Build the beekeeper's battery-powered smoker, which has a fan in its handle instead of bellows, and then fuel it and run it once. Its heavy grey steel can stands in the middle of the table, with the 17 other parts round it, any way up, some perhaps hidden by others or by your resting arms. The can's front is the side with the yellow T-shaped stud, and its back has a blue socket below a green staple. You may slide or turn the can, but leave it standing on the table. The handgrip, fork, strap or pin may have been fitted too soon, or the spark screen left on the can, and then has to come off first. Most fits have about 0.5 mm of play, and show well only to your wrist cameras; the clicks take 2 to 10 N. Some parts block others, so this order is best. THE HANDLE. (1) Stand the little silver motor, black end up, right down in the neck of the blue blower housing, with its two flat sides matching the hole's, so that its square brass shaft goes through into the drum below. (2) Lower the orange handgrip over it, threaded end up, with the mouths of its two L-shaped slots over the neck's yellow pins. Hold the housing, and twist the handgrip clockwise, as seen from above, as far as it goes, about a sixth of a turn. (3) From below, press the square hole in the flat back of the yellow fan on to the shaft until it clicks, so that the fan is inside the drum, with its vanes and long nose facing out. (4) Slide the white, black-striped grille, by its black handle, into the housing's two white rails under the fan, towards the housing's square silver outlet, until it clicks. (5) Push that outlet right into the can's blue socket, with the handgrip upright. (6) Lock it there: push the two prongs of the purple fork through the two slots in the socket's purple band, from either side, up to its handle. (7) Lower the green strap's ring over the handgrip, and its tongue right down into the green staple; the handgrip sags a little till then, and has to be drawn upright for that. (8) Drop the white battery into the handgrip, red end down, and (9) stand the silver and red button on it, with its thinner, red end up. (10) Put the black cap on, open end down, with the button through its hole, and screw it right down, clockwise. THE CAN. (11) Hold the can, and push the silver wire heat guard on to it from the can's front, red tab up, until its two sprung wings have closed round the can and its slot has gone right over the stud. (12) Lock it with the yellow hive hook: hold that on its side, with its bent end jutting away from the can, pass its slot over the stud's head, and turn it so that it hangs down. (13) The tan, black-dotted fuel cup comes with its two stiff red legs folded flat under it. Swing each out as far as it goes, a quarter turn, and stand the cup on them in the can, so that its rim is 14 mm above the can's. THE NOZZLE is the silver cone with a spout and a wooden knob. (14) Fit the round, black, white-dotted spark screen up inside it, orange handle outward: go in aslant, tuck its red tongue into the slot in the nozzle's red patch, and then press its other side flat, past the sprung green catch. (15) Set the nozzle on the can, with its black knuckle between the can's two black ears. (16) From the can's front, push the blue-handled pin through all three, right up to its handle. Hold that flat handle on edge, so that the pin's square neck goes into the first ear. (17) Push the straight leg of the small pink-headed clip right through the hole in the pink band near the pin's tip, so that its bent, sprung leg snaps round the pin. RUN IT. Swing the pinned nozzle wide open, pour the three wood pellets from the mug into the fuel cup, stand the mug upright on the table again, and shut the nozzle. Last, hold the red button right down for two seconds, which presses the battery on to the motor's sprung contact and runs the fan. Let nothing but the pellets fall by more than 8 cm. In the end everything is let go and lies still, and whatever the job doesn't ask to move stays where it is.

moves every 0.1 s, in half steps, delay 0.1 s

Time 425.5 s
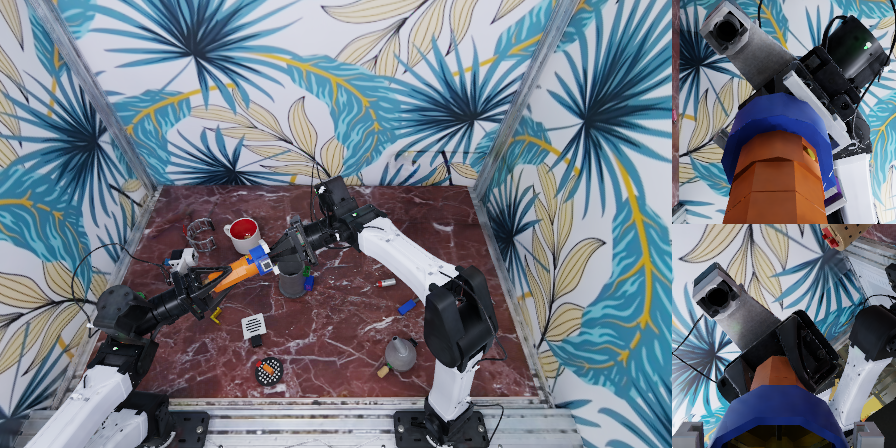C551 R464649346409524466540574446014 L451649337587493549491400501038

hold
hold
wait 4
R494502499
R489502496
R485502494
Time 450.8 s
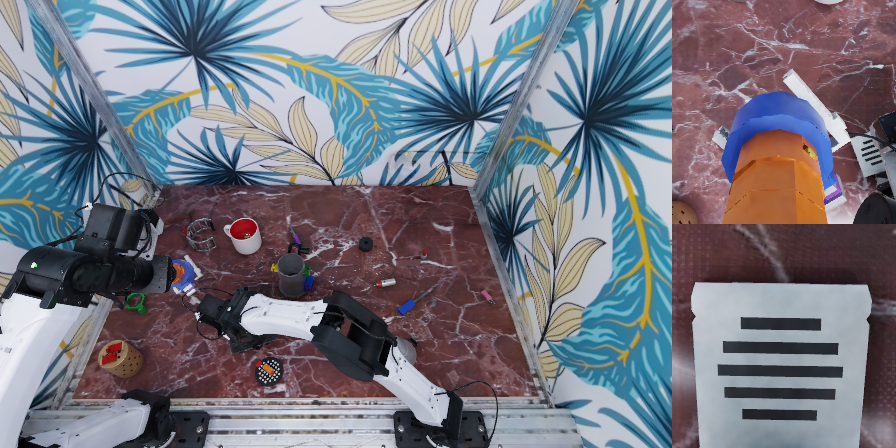C551 R452719328498599517595496531023 L416650336501588547600498502038

R500396497
R498364494501502504490
R507344497495510509490
R519334498489518514490
R533340506476532524490 L506500501506506501490
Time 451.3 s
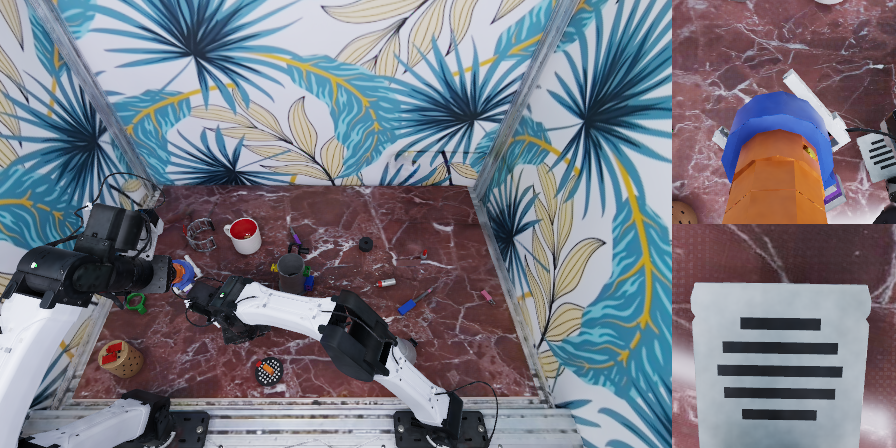C551 R451705329498599516595497530023 L416650336501588547600498502038

R544350516467546532490 L514502501511510501490
R550358521457556540490 L531504503527522501490
R549362519452560546490 L542508504538534503490
R543356512449560552490 L556506509551544503490
R539346507448558557490 L565500520562550501490
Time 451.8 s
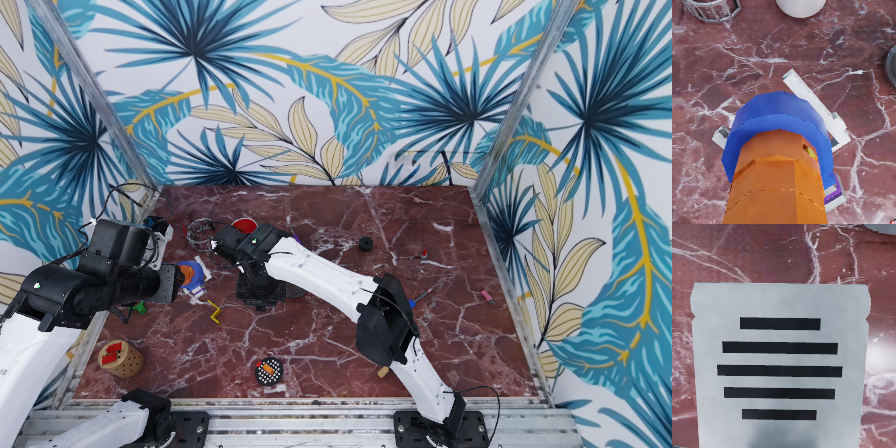C551 R460683338482598498598518497023 L421652335507583556599498489038

R540336501447556561490 L575494529570556500490
R542328497448554563490 L577488535574558499490
R546318491446550564490 L584478537578560498490
R550312485448548566490 L592472534580562497490
R554310477449542567490 L595466529582566496490
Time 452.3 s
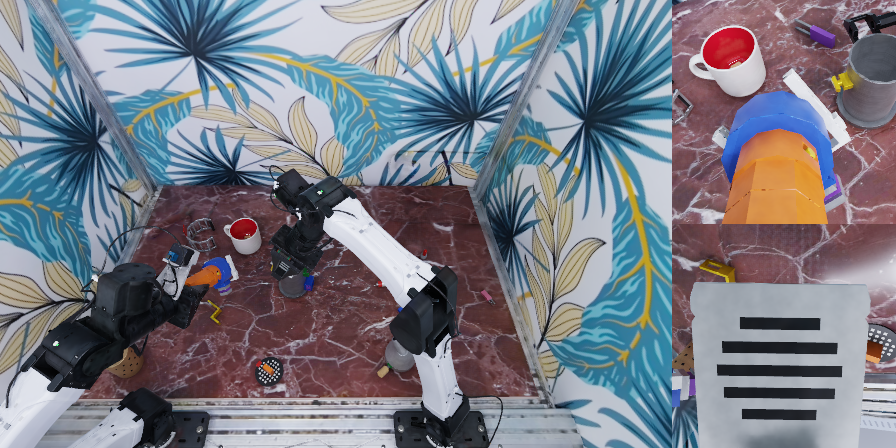C551 R472659345449584484579538451023 L433659336529560575590510457038

R557308469449538567490 L599458523585568493490
R561308458452532567490 L598452519586568492490
R565308453453526566490 L598446513588568491490
R554332446455522559490 L590438509588566491490
R543354439458516552490 L586432505586564489490
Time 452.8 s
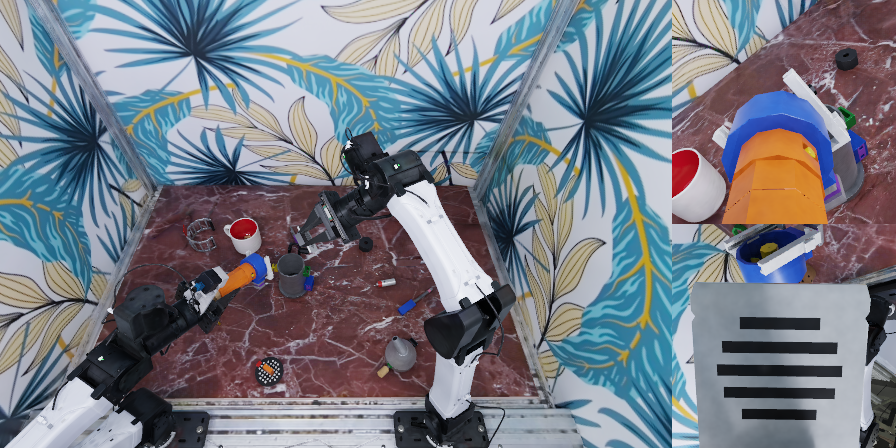C551 R484634347421559484547542423023 L447663339556534576571528435038

R512412436458510534490 L580438500584562489490
R492460442458504518490 L574438489582562490490
R476502458465500505490 L567436482584560489490
R468522470473498499490 L564434477585558488490
R476514476486498501490 L559434471582556487490
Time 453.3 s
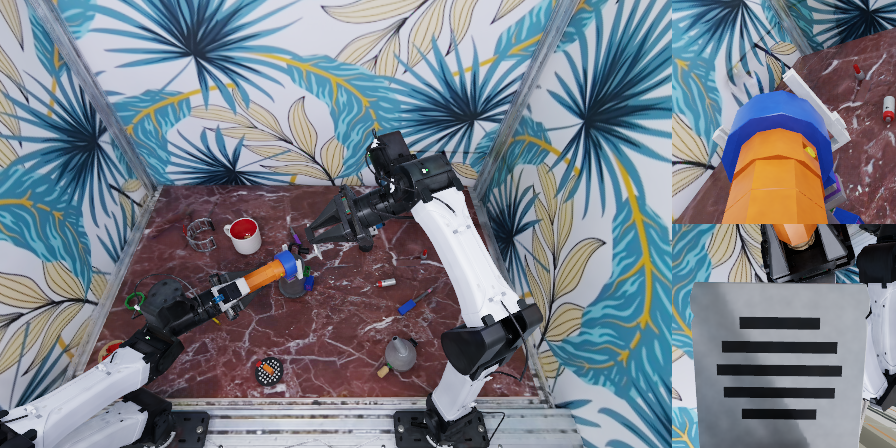C551 R488624341412543481532524408023 L463665344582510557545551426038

R486502483 L549440468578552488490
R494488487503500507490 L535440467568542489490
R497478484508498507490 L524436473562532488490
R501472482509498508490 L511438476548520489490
R501470479509498508490 L504452479536512491490
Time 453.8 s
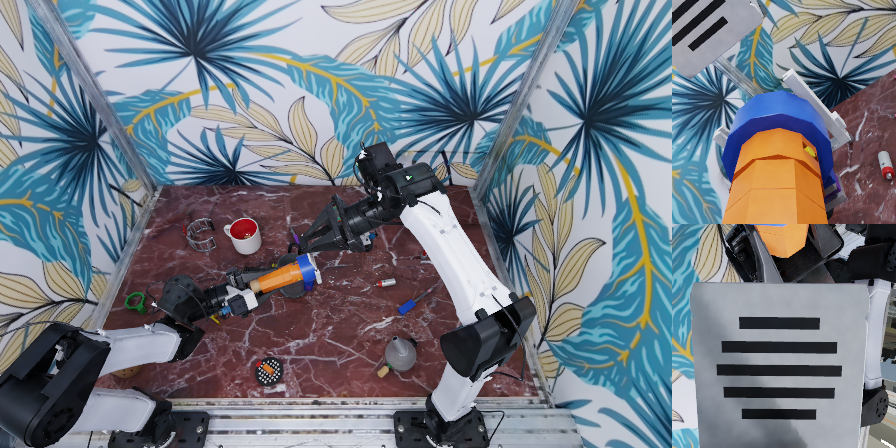C551 R486630341413543477532516407023 L472663343594493534529569434038

R501470479509498508490 L498466481525508495490
R501470479508498507490 L497478487516506497490
R501470479506498508490 L497484493512504498490
R501470479506498508490 L496486495510502497490
R501470479506498508490 L496486495510502497490
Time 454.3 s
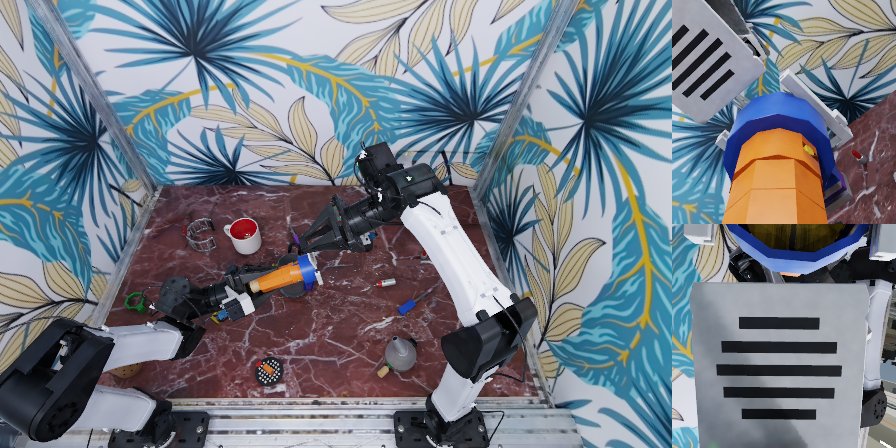C551 R486630341412543478532517407023 L473659341595488529528574439038

R501470479505498506490 L496486495509502498490
R501470479505498506490 L495490497507500499490
R501470479505498506490 L496490498507500499490
R502470477505498506490 L496490498507500499490
R502470477505498506490 L496490498507500499490
R501470479505498506490 L496490498506500498490
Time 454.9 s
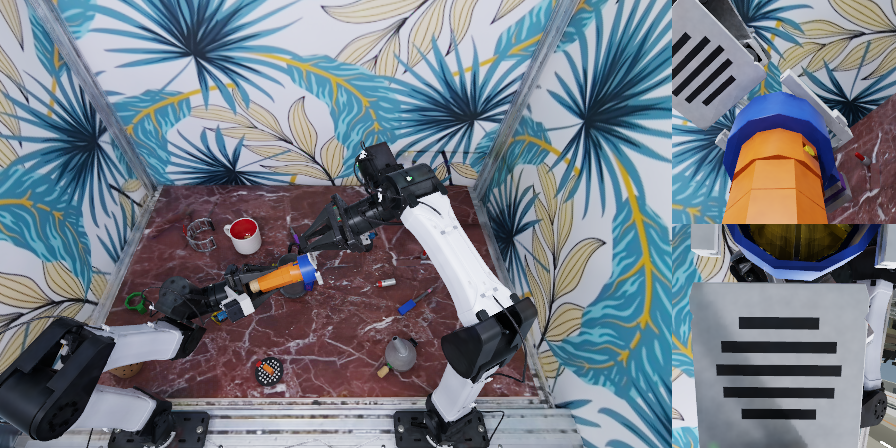C551 R486630341412543478532517407023 L473659341595487529528575440038

R501470479505498506490 L496490498506500498490
R502470477505498506490 L496490498506500498490
R501470479505498506490 L496490498506500498490
R501470479505498506490 L496490498506500498490
R501470479505498506490 L496490498
R501470479505498506490 L496494498
R501470479505496506490 L497496497
R501472479506496508490
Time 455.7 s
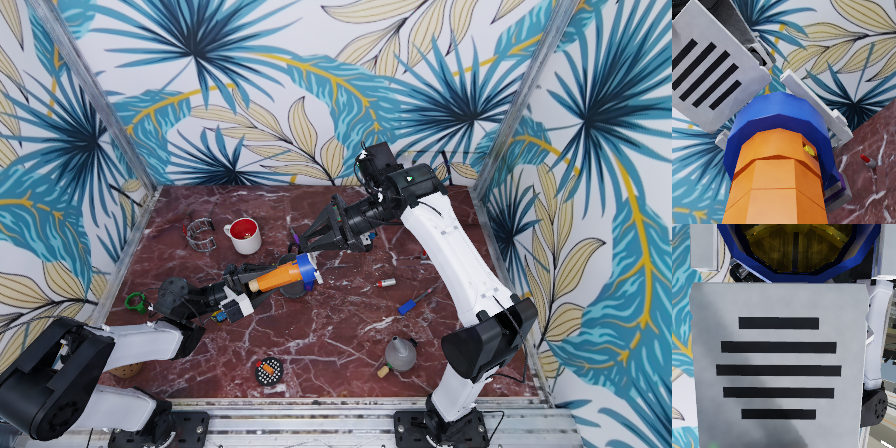C551 R486630341412543478531517407023 L472658341595486529529576442038

R501476482505496506490
R499480486504498505490
R498484488
R498486488
R498486488504498505490
R498486488504498505490
R497486490
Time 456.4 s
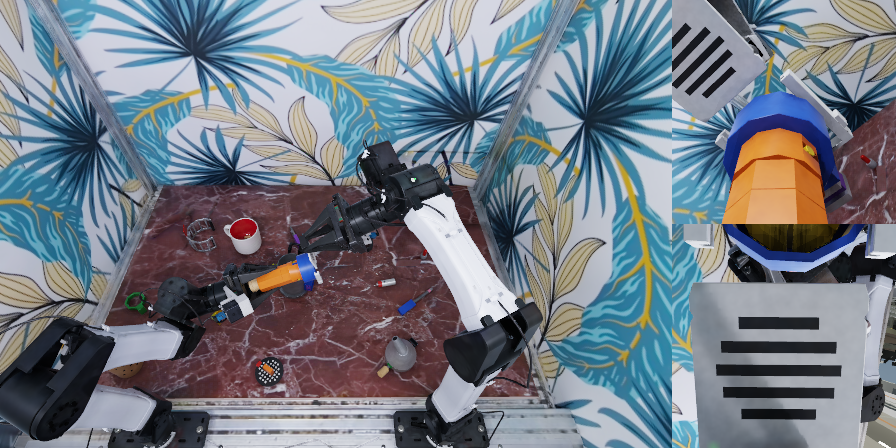C551 R486628340412543479531519407023 L472657341595486528529576442038

R498490491
R497492493
R497492493
R497492493
R497492493
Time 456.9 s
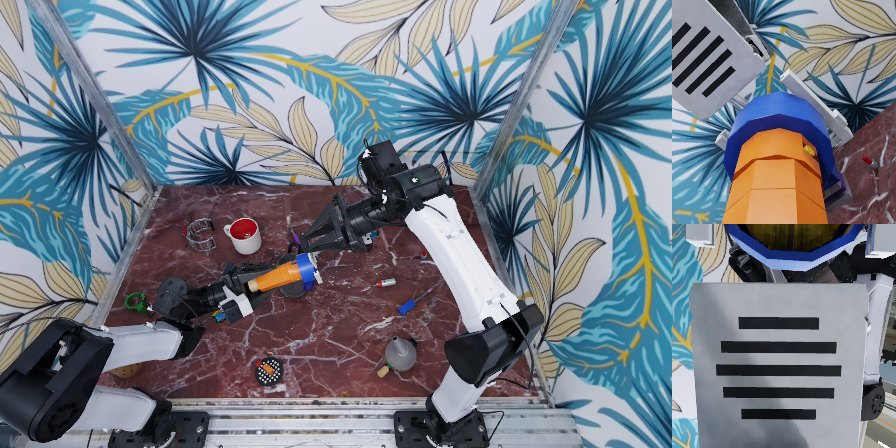C551 R486627340412542479531520407023 L472657341595485528529577443038

R497492493
R498492491
R499494493
R499496496
hold
hold
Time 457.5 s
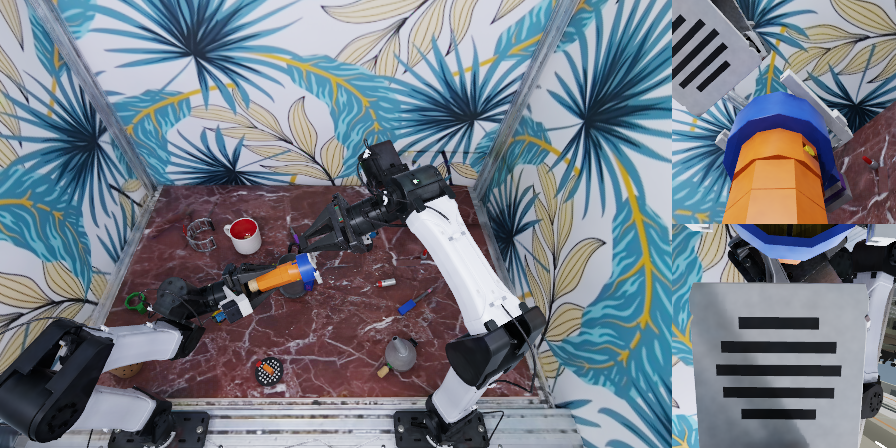C551 R486627339412542479531521407023 L472657341595485528529577443038

hold
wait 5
R500504503493500503490
R502510506487502503490
R503514510483502504490
R503510510485502504490
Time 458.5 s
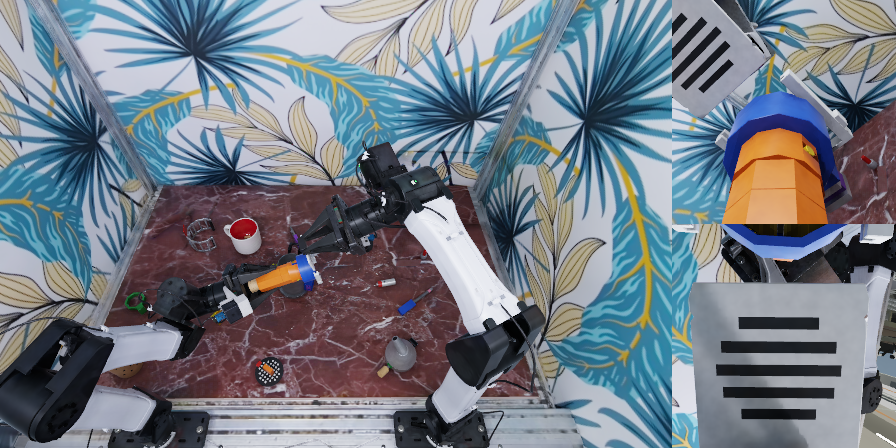C551 R486627338411540477532518407023 L472657341595486528529576442038

R502506512491502505490
R503506513494504502490
R503504513
R504502512
R505502509
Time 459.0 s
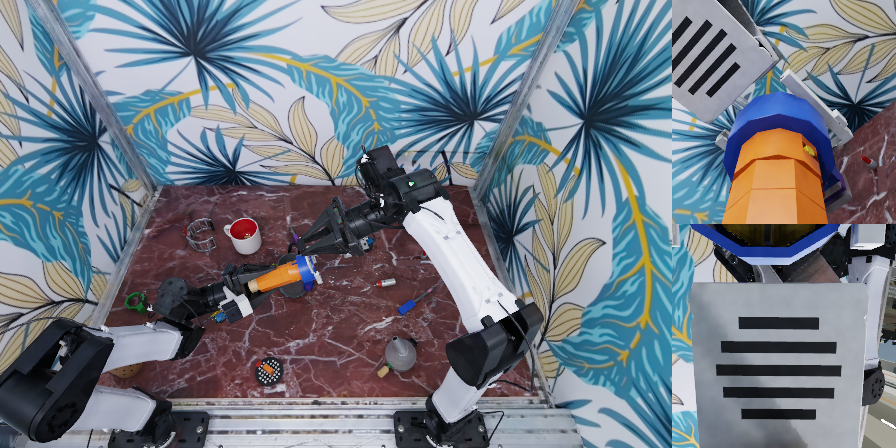C551 R485628338410537475532514406023 L472657341595486528529576442038

R505502509
R505502509
R505500509
R506500508
R506500508
R506502508
R506500508
R506500508
R506502508
R506500508
R506500508
R506502508
R506500508
R506500508
R506500508
R506500508
R506500508
R505502506
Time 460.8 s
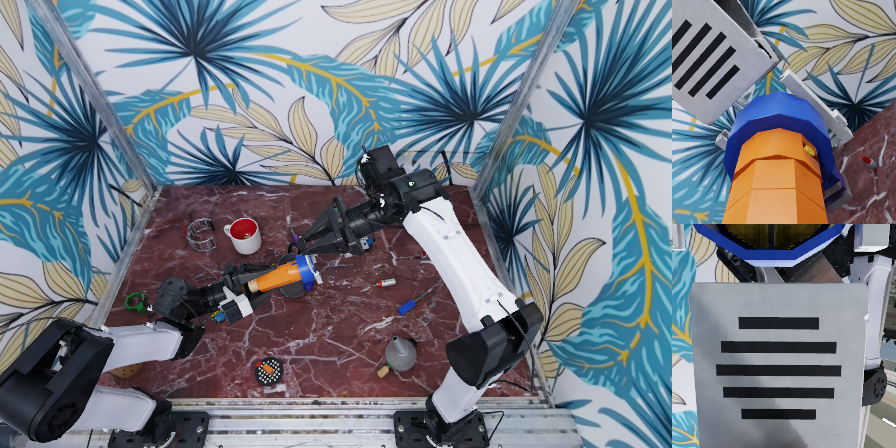C551 R485628339410537476531514406023 L472657341595486528529576442038

R503502503
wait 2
R503506503
R502512506
R502512506
R501510504
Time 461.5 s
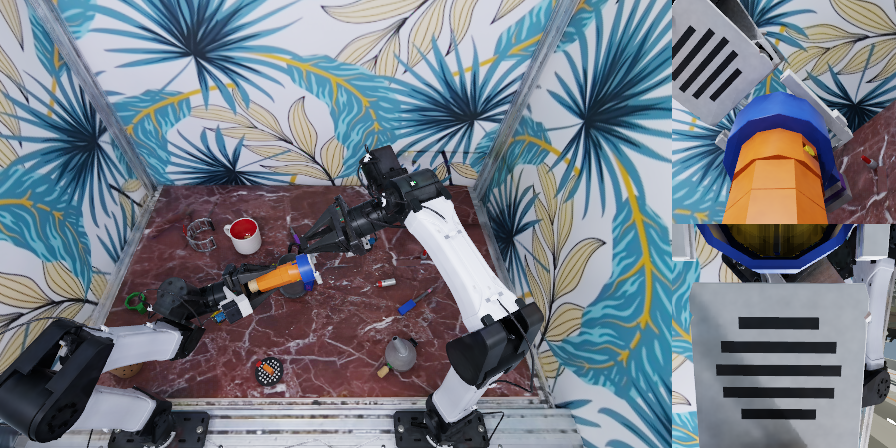C551 R486629340410537477530513405023 L472657341595486528529576442038

R500506503
R500504503
R500504503
hold
hold
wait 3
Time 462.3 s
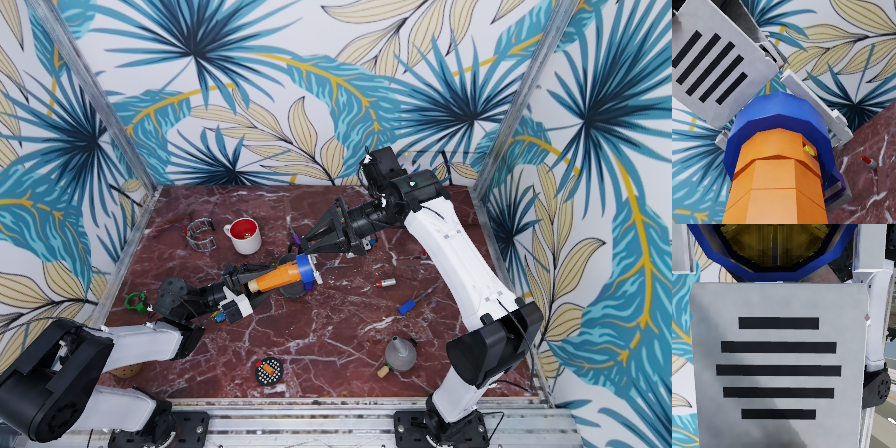C551 R487630340410537477530513405023 L472657341595486528529576442038

hold
hold
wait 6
R500506503
R500510503
R500508503
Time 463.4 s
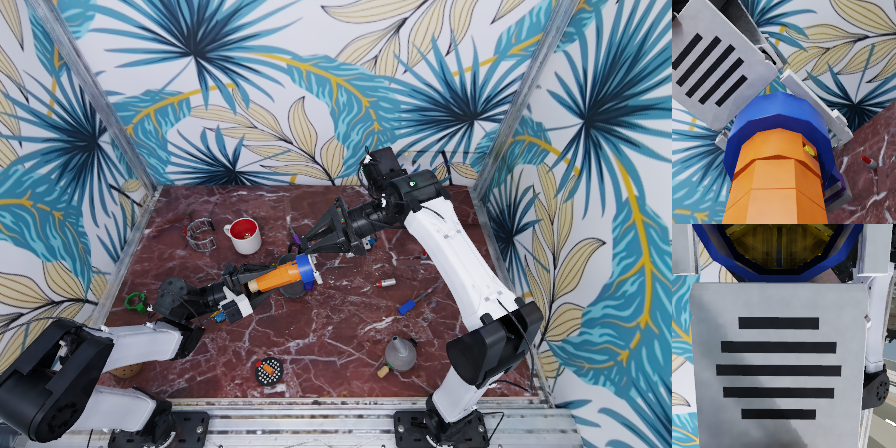C551 R487630340410537477530514406023 L472657341595486528529576442038

R500504500
hold
hold
R501504502
R501508502
R501508502
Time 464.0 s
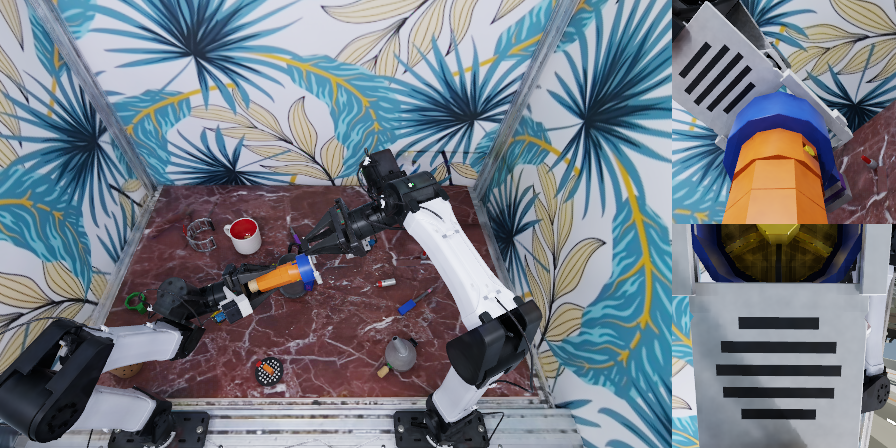C551 R487632341410537476530513406023 L472657341595486528529576442038

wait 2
R500496497
R500496497
R500496497
R500496497
R500496497
R500496497
R500496497
R500496497
R500496497
R500496497
R502502499
R503510500
R504516502
R504518502
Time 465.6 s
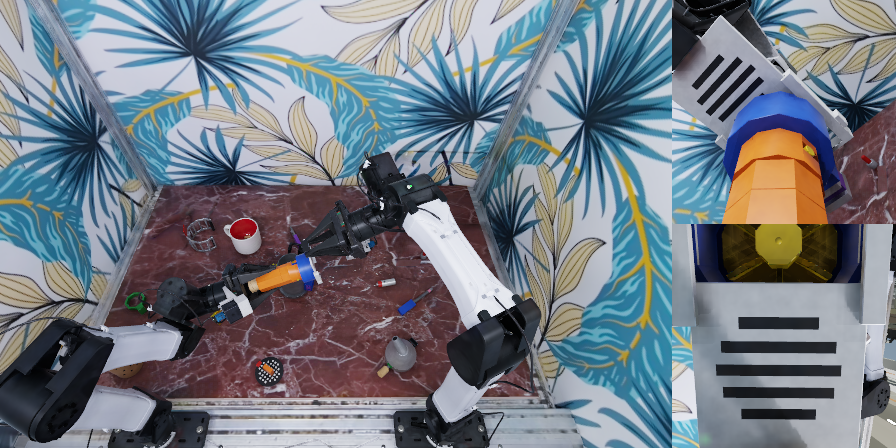C551 R487634341410537476530513405023 L472657341595486528529576442038

R504516502
R504514502
R504514502
R504514502
R504516502
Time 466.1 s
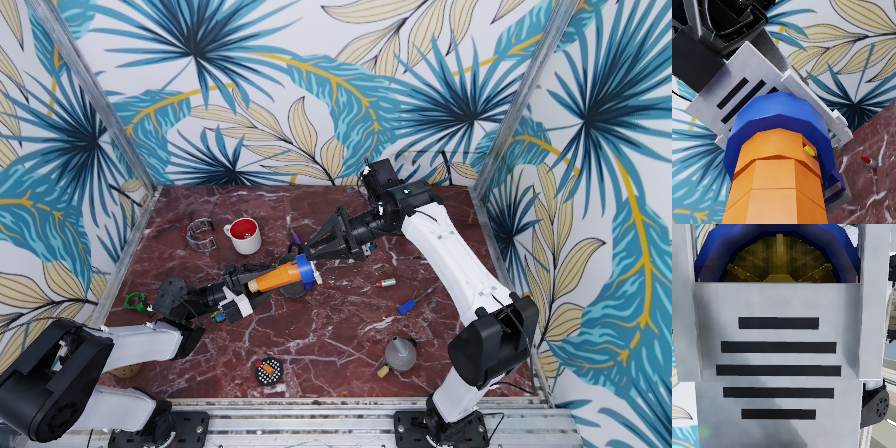C551 R487638342410537476530513405023 L472657341595486528529576442038

R504516502
R504516502
R504514502
R504512502
R504516502
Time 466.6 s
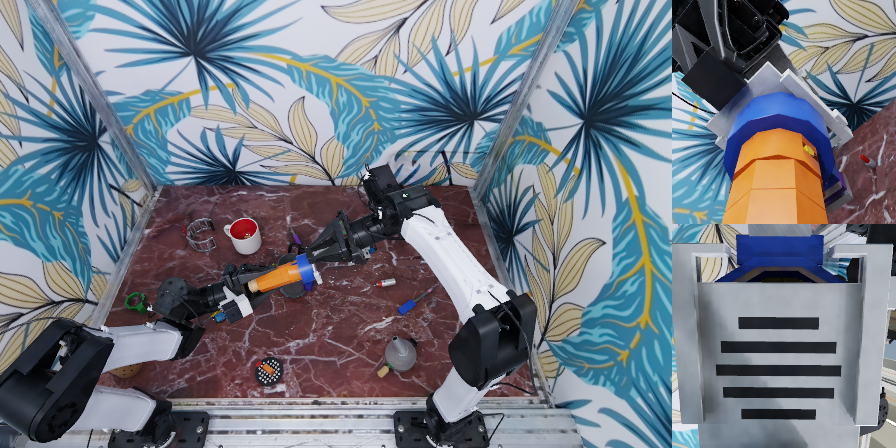C551 R488642343410536476530513406023 L472658341595486528529576442038

R504516502
R503520503
R503524503 L500494500
R503524503 L500494500
R503520503 L500492500
